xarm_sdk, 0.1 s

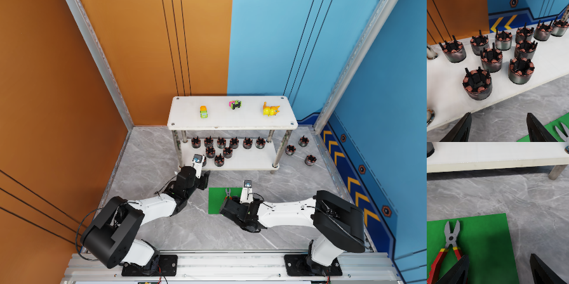R 244 -73 56, 76 -13 -64, -13 -99 5, 69. L 353 117 118, 83 -35 -43, -38 -92 0, 64. Camera -133 65 874, 66 0 -76, 0 -100 0
right.set_servo_cartesian([244.2, -72.9, 55.7, 175.8, -50.1, -4.2])
right.set_gripper_position(616)
left.set_servo_cartesian([353.1, 117.0, 117.9, 179.9, -64.6, -22.4])
left.set_gripper_position(568)

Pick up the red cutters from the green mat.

right.set_servo_cartesian([273.7, -133.7, 65.1, 178.6, -54.4, -6.3])
right.set_gripper_position(707)
left.set_servo_cartesian([300.1, 82.6, 87.5, 180.8, -57.1, -15.4])
left.set_gripper_position(644)
